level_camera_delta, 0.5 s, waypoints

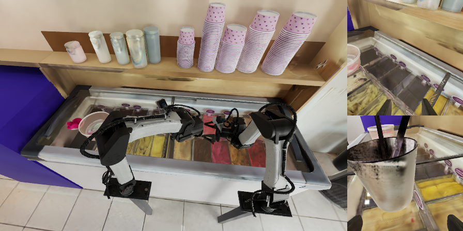R 186 717 497, -94 15 29, 30 9 95, 93. L -65 518 457, -52 23 83, 83 -11 55, 33. Camera 783, 0 76 65, 100 0 0

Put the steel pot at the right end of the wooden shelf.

R490502495501495501501 L500500500500500500501
